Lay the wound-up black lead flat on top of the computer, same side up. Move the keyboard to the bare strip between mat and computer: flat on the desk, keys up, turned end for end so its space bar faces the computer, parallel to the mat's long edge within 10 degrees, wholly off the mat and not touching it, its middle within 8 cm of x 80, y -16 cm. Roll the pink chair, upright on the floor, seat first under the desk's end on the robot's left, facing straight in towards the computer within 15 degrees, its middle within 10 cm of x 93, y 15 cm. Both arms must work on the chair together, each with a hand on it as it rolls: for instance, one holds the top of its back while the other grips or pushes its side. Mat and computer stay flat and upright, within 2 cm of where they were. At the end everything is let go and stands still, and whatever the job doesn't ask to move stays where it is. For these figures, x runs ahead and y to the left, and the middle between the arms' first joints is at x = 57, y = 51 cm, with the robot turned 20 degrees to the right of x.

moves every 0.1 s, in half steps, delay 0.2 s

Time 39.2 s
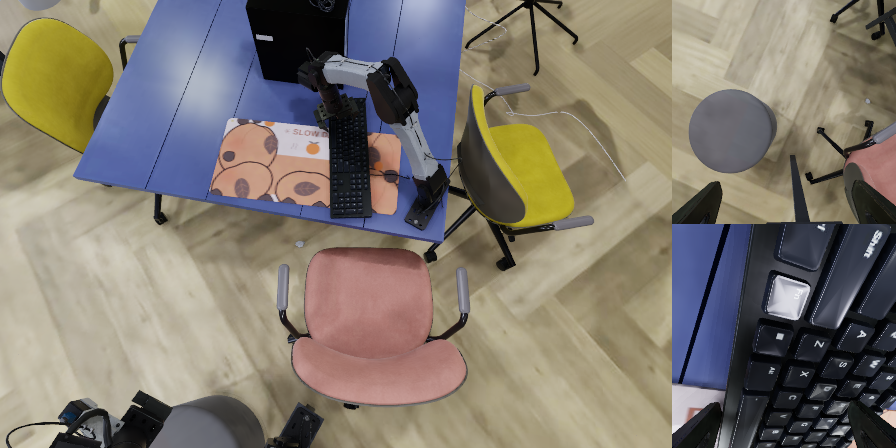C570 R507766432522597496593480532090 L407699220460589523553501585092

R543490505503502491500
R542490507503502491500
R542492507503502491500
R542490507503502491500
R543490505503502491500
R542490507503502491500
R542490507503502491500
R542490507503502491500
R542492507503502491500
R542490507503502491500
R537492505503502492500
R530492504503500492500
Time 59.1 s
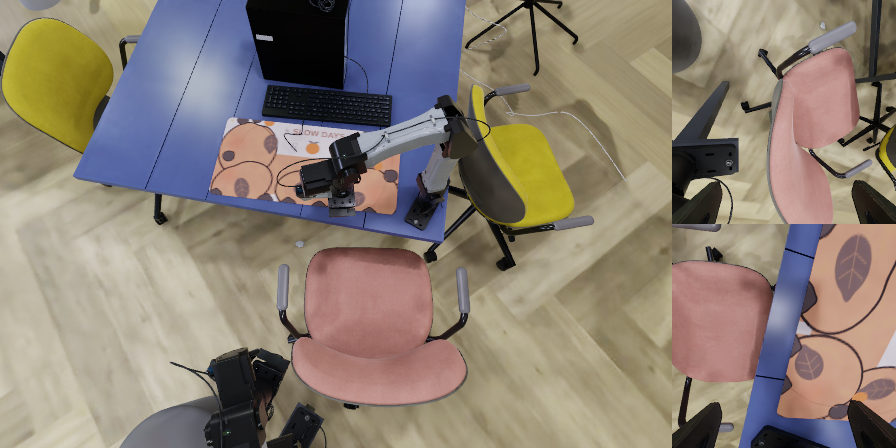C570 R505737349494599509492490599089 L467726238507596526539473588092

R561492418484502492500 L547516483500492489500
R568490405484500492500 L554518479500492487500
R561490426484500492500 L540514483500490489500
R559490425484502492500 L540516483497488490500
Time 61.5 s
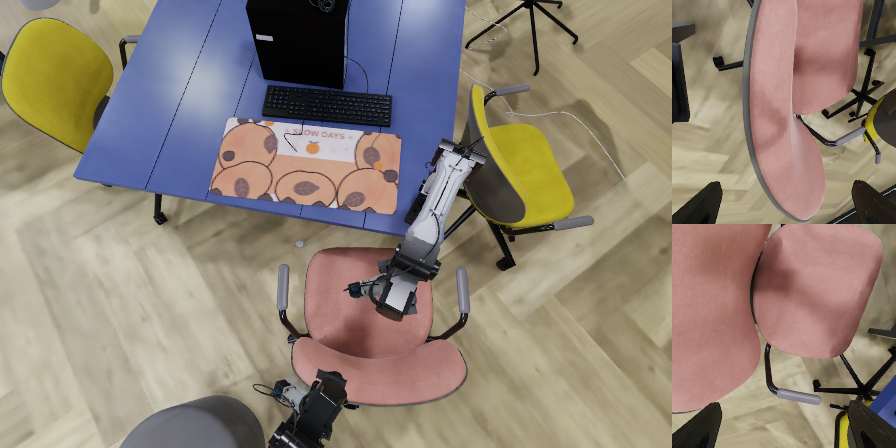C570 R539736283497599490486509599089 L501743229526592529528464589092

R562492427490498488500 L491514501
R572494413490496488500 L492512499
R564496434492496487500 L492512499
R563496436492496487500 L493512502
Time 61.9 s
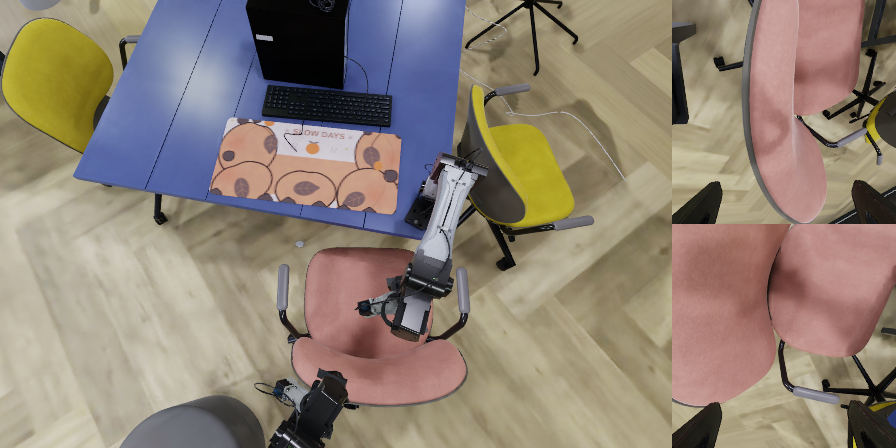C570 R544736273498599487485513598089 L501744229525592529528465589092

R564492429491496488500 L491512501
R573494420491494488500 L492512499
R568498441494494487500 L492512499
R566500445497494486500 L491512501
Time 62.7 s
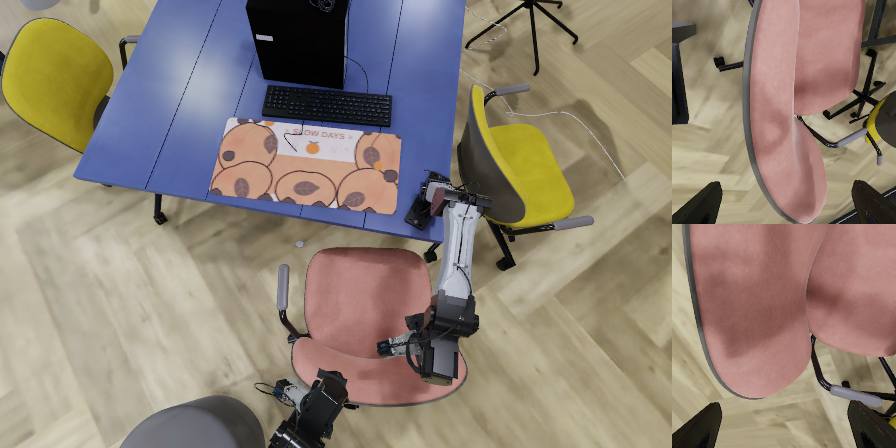C570 R555737250499598479484520597089 L501744229525592529528465589092

R560516456498494487500 L493510502
R559520455498494489500 L493510502
R558520470500494487500 L493510502
R550520484500494487500 L493510502
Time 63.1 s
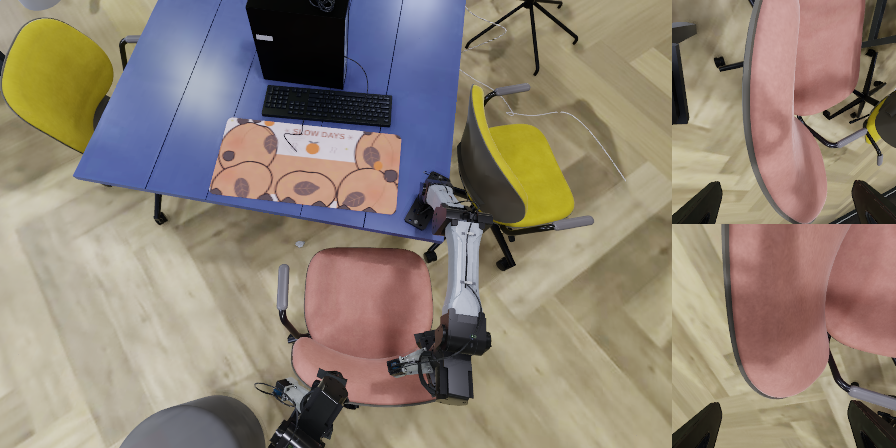C570 R560739241500597477483523596089 L501744229525593528528465589092

R544518490500494489500 L494510500
R541522493500494489500 L496506501
R542530502504494489500
R542532507506494489500
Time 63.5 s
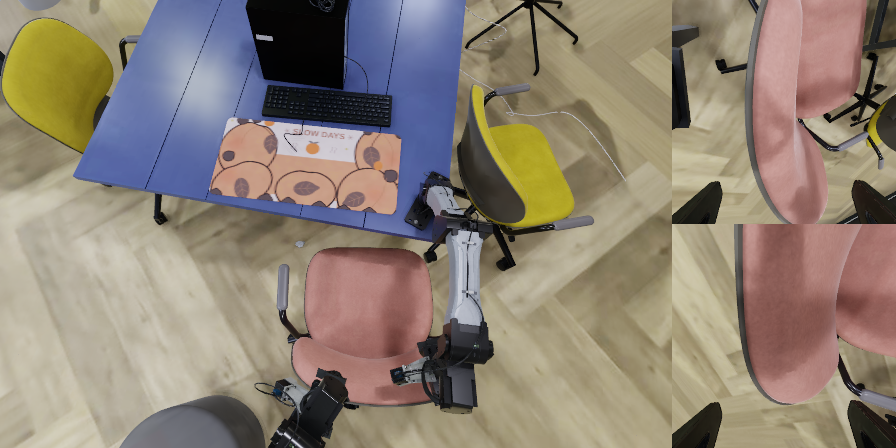C570 R561741237501597475484525595089 L500745229523593528527466590092

R543526505506492489500
R543524505504492489500
R543526505504492489500
R544528507506492489500
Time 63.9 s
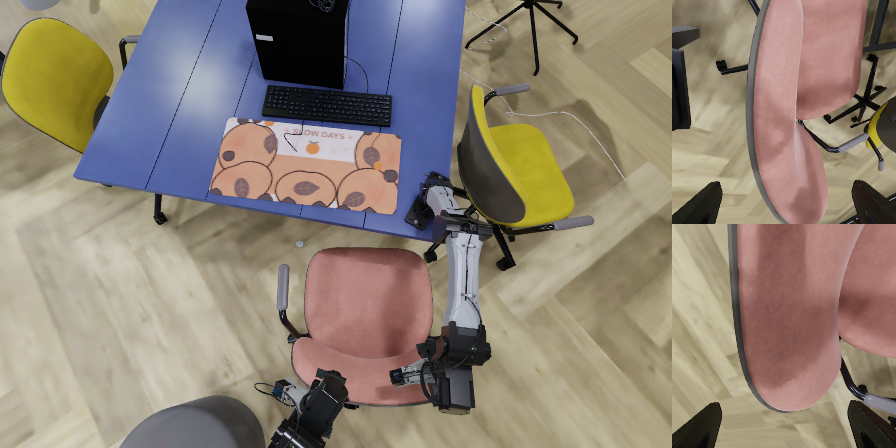C570 R561744236501597475484525595089 L500745229523593529527466590092

R543518509506492489500
R544514507504492489500
R542512509504492489500
R542512509506492489500
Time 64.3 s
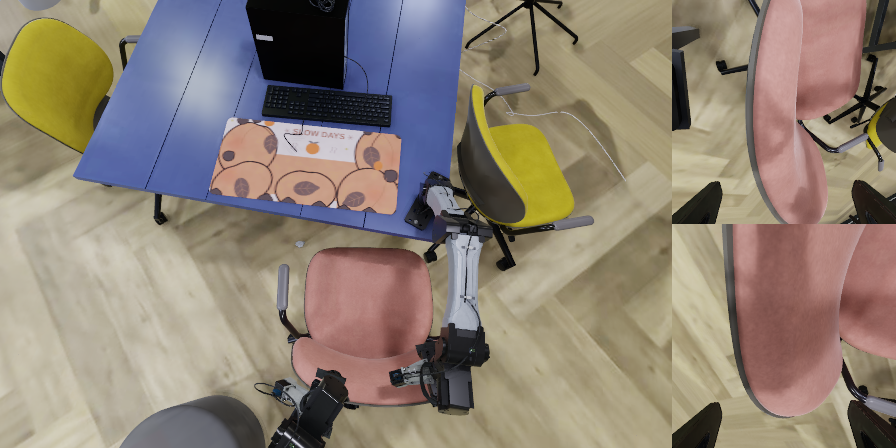C570 R561746236501597475484525596089 L500745229523593529527466590092

R542510509504492489500
R542508507504492489500
R542508509504492489500
R542508507504494489500
R542508509504492489500
R542508509504492489500
R542508509504492489500
R542508509503492491500
R542508509503492491500
R536504507503494491500
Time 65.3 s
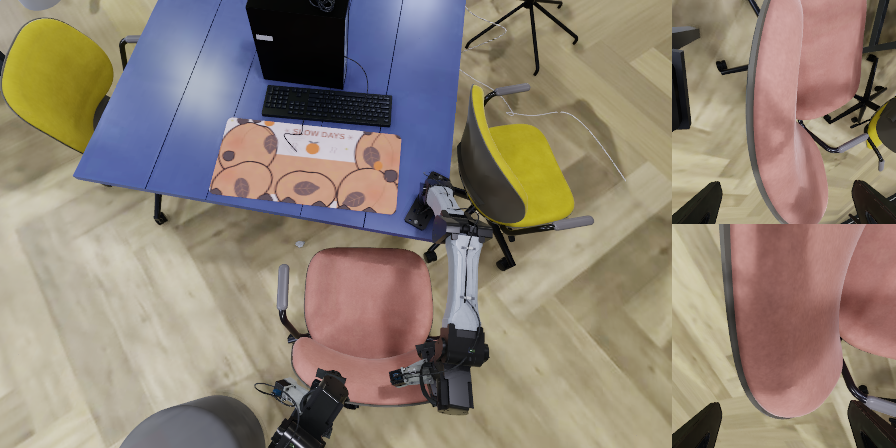C570 R562747236501597476484524596089 L500745229523593529527466590092

R528498504501496492500
R525498502500496494500
R525498502500496494500
R525498502500496494500
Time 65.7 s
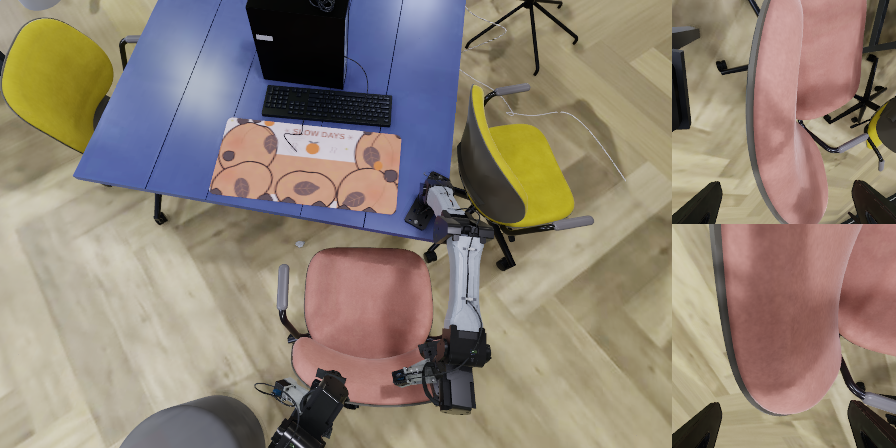C570 R564748236503597477483524596089 L500745229523593529527466590092

R524498504502496494500
R524498504502496494500
R525498502500496494500
R525498502500496494500
R525498502500496494500
R524498504502496494500
R524498504502496494500
R528510499500494494500 L506510496
R532520494500494494500 L511520493500498500500
R532538493502494494500 L513536500
R532550494505494493500 L510542508
R530556498506494494500 L504540508
R527556501509494493500 L502532505
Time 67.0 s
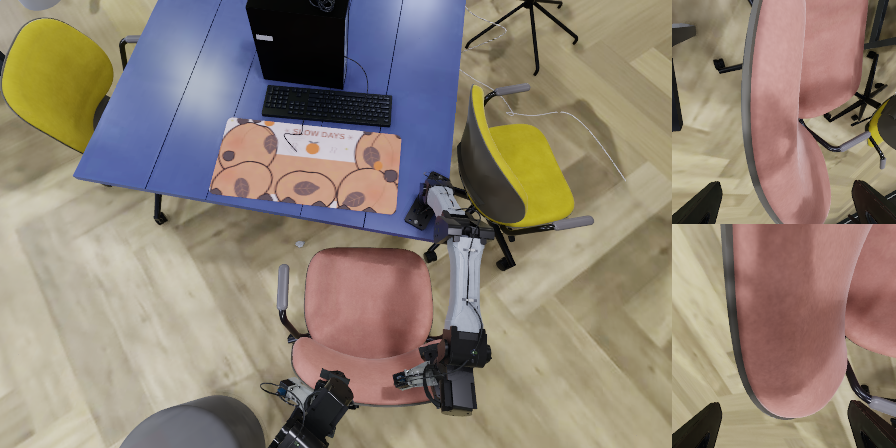C570 R564750234503596474482526595089 L502749229524593529528465589092

R528546504506494494500 L502524505
R527538501505496493500 L502522505
R529534502505496493500 L501520504
R529532502505496493500 L501518504
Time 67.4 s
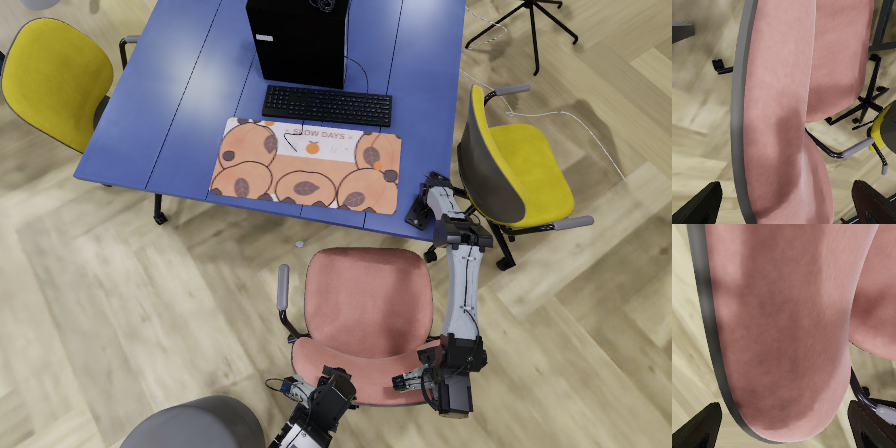C570 R565756233503597475482525595089 L503755231523593529527465590092

R528530506506496494500 L501512503
R528530506506494494500 L501512503
R526532505506496494500 L501512504
R526528503505496493500 L501512503
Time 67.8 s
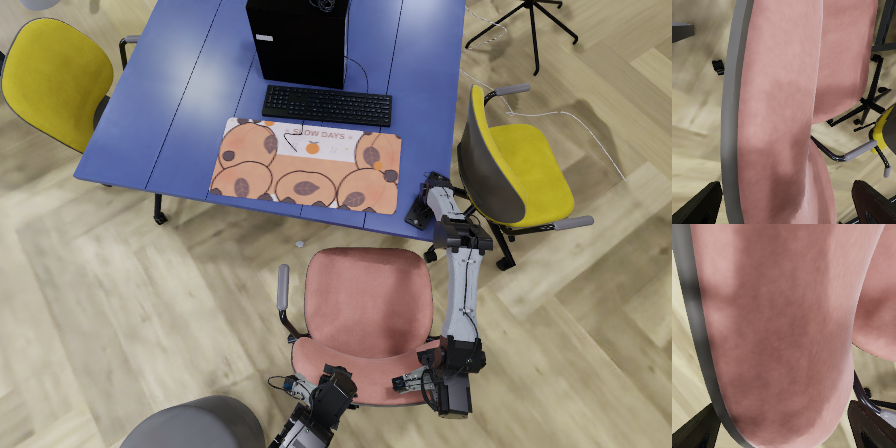C570 R565759232503597475482525595089 L504758231523593529527466590092

R528524506505496493500 L499506502
R527520508505496493500
R527518508505494493495 L499500502500500500495
R527516508505494493495 L499498502500500500495
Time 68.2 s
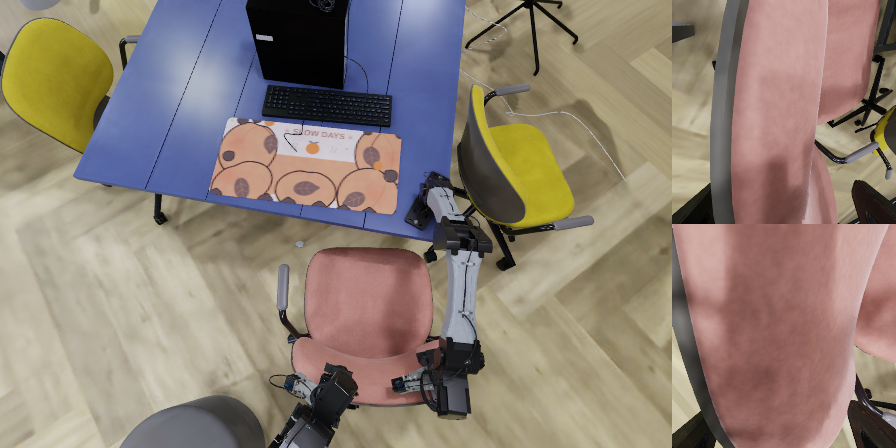C570 R565760232503597475482525595089 L504760232522593528527467590092

R527514508505496493495 L499500502500500500495
R527514508505496493495 L499498502502500501495
R527514508505496493495 L499498502503500499495
R527514508505496493495 L499498502501498498495
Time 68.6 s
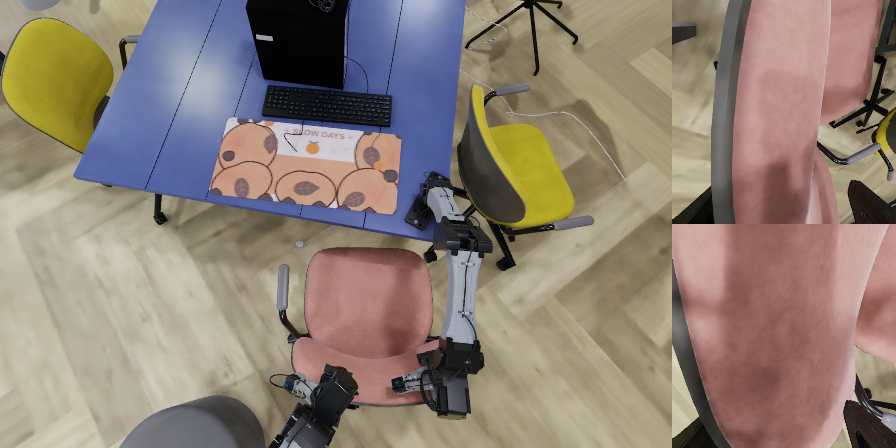C570 R565761232503597475482525595083 L504760232522594528527467590086

R527514508505494493495 L500498500501500498495
R523514508506496496495 L499496502501500498495
R518514509506496496495 L499496502501500498495
R514512509506496496495 L500496500501500498495
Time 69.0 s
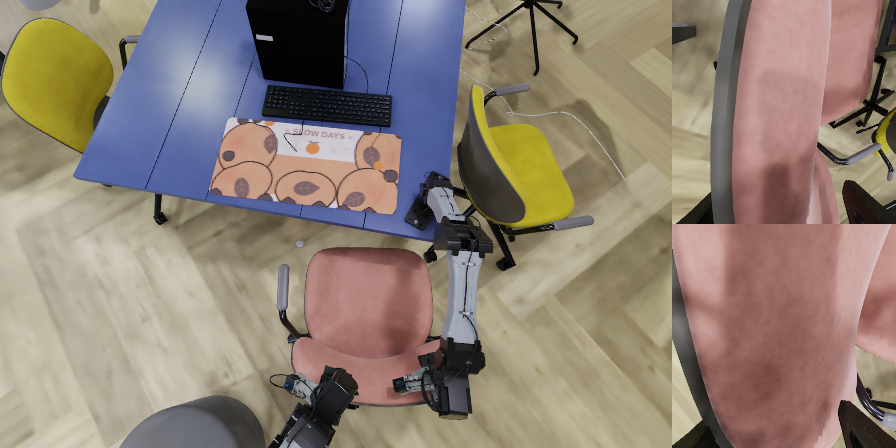C570 R566761231503597475482525595076 L504760232522594528527467590078

R513514511506496496495 L500496500501500498495
R513512511506496496495 L500496500501500498495
R512514513508498496495 L499496502501500498495
R512514513507498498495 L499496502501500498495
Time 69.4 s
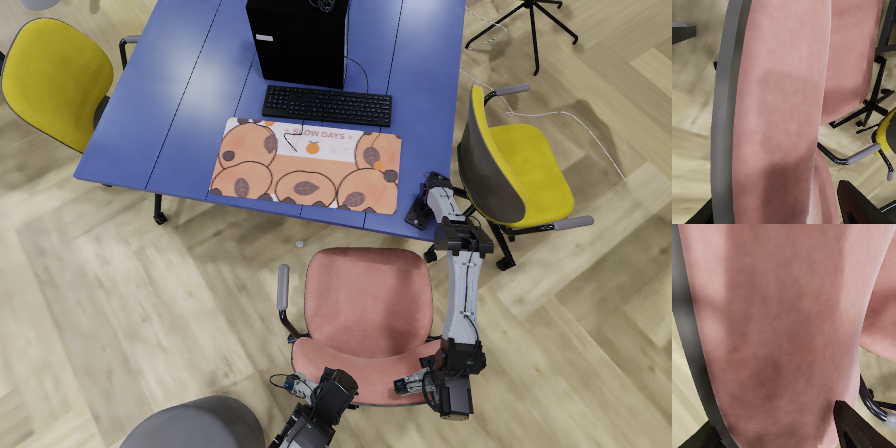C570 R566761231504596474482527595069 L504760232522594528527467590071

R510514512507498498495 L500496500501500498495
R512514515508498496495 L500496500501500498495
R512514513508498496495 L500496500501500498495
R512514513508498496508 L499496502501500498495
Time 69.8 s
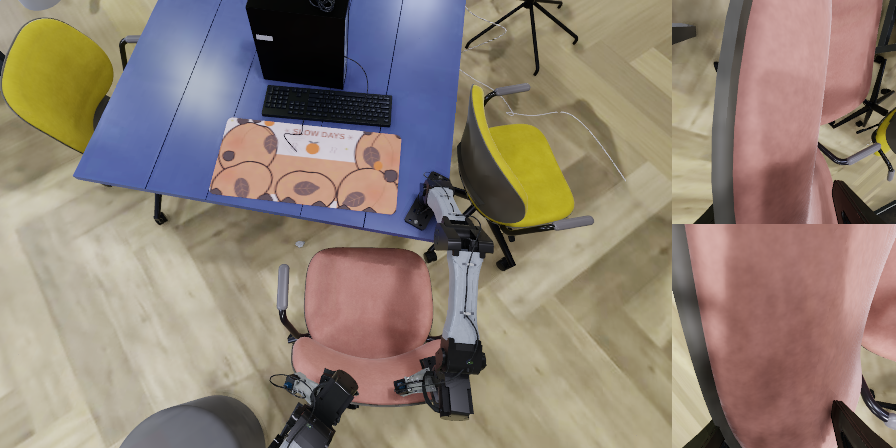C570 R566761230504596473482527594066 L504760232522594528527467590064

R512514513507498498500 L499496502501500498495
R512514513507498498500 L499496502503500499495
R512514515508498496500 L501494503503500499495
R512514515508498496500 L501494504503498499495
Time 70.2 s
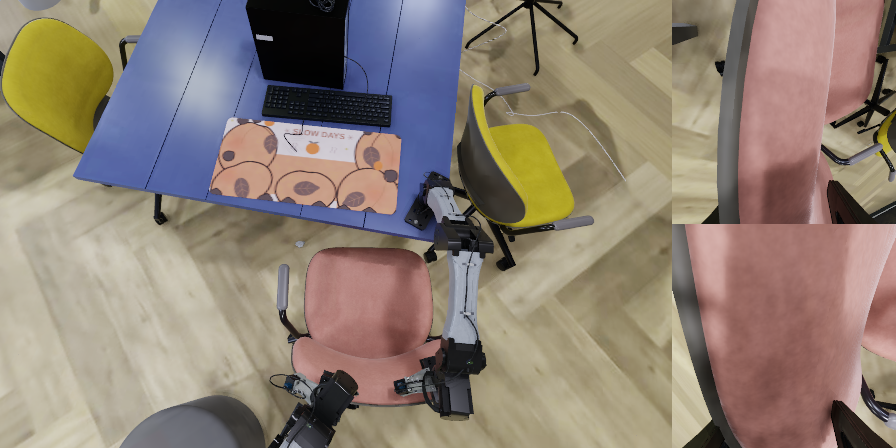C570 R566761230504596473482527594066 L504760231522594527527468591057

R512514513508498496500 L502492507504498499495
R512514513508498496500 L502492507505498498495
R510514512507498498500 L501492509505498498495
R510514512507498498500 L503490510505498498495
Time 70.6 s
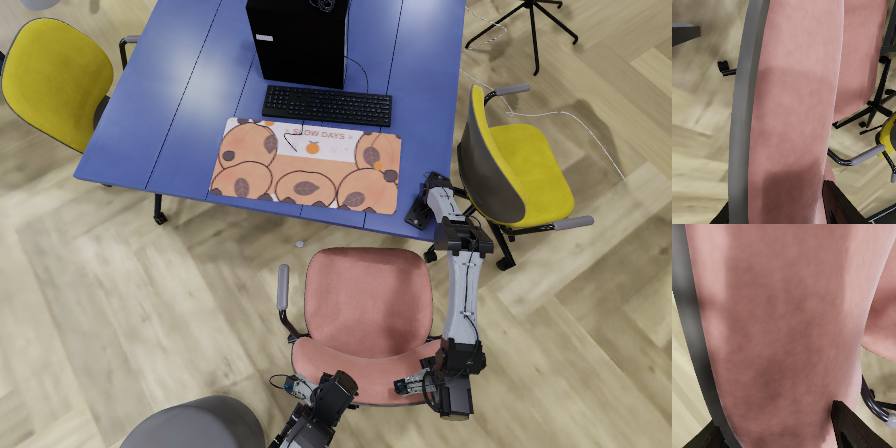C570 R566761230504596473482527594066 L504761230521594526527469591050

R512514515507498498500 L502490511505498498495
R512514513508498496500 L502490511505498498495
R512514515508498496500 L502490511505498498495
R512514513508498496500 L502490511505498498508
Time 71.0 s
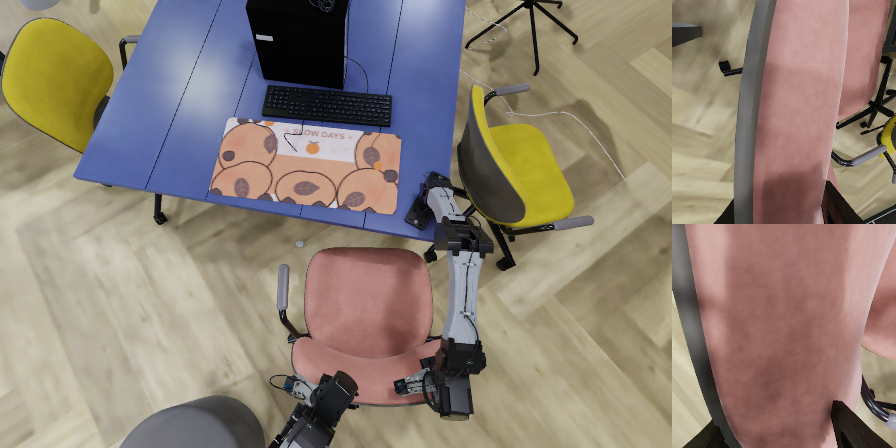C570 R566761230504596473482527594066 L504761230521594526527469591048

R512514513508498496500 L502488511505498498500
R512512513507498498500 L502490511505500498500
R512514513507498498500 L505490510505500498500
R512514515508498496500 L503490510505500498500
